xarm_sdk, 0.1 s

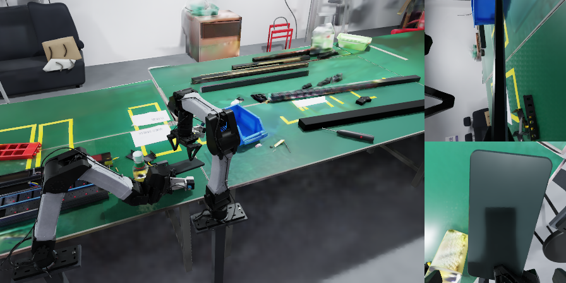R 213 -228 186, -7 13 -99, -88 -47 0, 94. L 175 -175 134, 80 -55 -24, -20 12 -97, 8. Camera -720 -31 938, 76 -26 -59, -32 -95 1
right.set_servo_cartesian([213.0, -228.0, 185.8, 180.0, 8.7, -62.0])
right.set_gripper_position(846)
left.set_servo_cartesian([175.1, -174.9, 133.8, -103.7, -0.6, -124.1])
left.set_gripper_position(68)

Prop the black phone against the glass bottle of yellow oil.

right.set_servo_cartesian([197.3, -223.8, 203.5, 188.9, 6.6, -52.8])
right.set_gripper_position(849)
left.set_servo_cartesian([170.9, -165.6, 138.4, -107.3, -5.9, -124.0])
left.set_gripper_position(0)
